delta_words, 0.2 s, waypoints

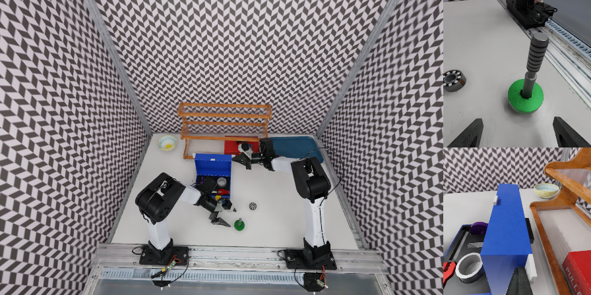R 57 787 575, -96 25 12, 13 1 99, 0. L 32 869 297, 82 44 -37, -40 -3 -92, 75. Camera 908, -1 77 64, 100 1 0

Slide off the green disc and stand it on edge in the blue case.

R down 1 cw 1 L right 3 up 7 near 4 tipaway 1 cw 1 tipright 2 close 1
